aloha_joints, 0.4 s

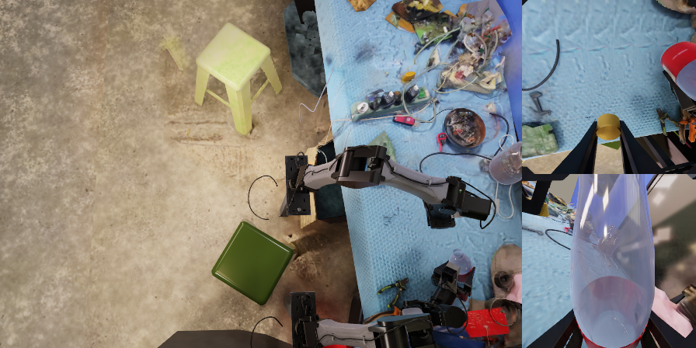R joints 6 126 54 65 -45 -40, 484 -53 91, 62 78 -8, 67 -48 56, 60. L joints -17 109 94 -59 5 -19, 403 93 127, 24 -15 -96, -1 -99 15, 30. Camera -133 -22 1290, 1 22 -97, 100 -2 0
[-0.302, 1.895, 1.645, -1.031, 0.087, -0.327, 0.33, 0.112, 2.205, 0.947, 1.142, -0.785, -0.695, 0.66]

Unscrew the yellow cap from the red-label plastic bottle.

[-0.297, 2.086, 1.744, -1.160, 0.021, -0.464, 0.25, 0.112, 2.205, 0.948, 1.142, -0.785, -0.695, 0.58]
